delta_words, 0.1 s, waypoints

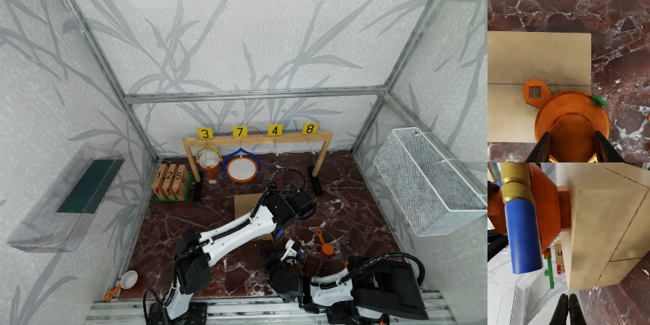R 41 758 256, -42 17 89, 4 98 -17, 0. L 85 698 336, -5 87 49, 99 -1 12, 42. Camera 869, -2 76 65, 100 3 0

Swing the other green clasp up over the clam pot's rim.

R right 8 down 3 away 4 tipaway 1 cw 2 tipright 1 L right 1 down 2 near 1 tipnear 1 cw 1 close 42
